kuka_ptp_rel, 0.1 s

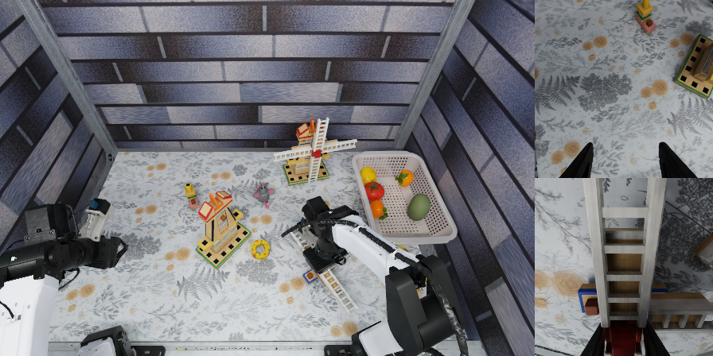R joints 22 85 55 -60 0 -8, 225 -212 61, 0 0 -100, 50 -86 0, 30. L joints 16 51 59 -66 15 22, 218 322 206, 56 -11 -82, -18 -98 0, 57. Camera -120 -59 874, 64 0 -77, 0 -100 0

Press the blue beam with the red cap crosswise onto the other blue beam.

R: PTP_REL {A1 0.06, A2 0.04, A3 0.02, A4 0.00, A5 0.04, A6 0.01}
R: GRIP(57.3)
L: GRIP(57.0)
